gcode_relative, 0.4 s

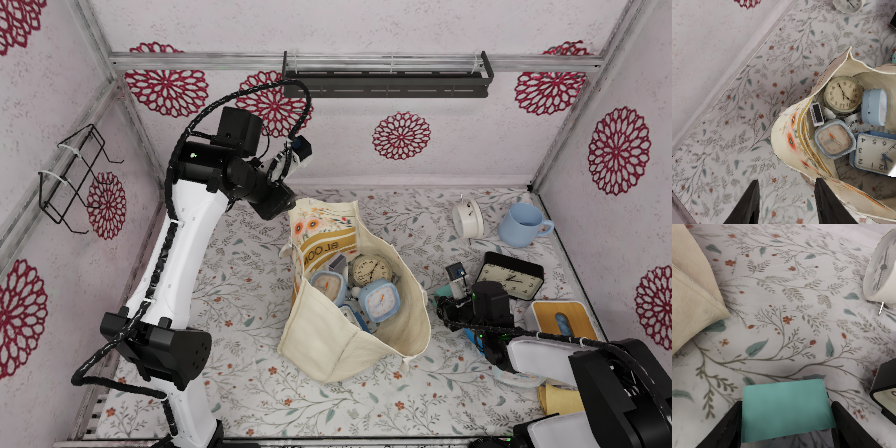R 341 -221 55, 79 18 -59, 33 -93 16, 61. L 401 157 334, 49 -36 -80, -76 -63 -18, 41. Camera -128 62 891, 64 -1 -77, -1 -100 0

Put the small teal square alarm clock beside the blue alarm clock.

T1 G91 G1 X0.4 Y-0.6 Z-4.6 A0.0 B-0.2 C0.1 S41.1
T2 G91 G1 X0.0 Y0.0 Z0.0 A0.0 B0.0 C0.0 S41.3
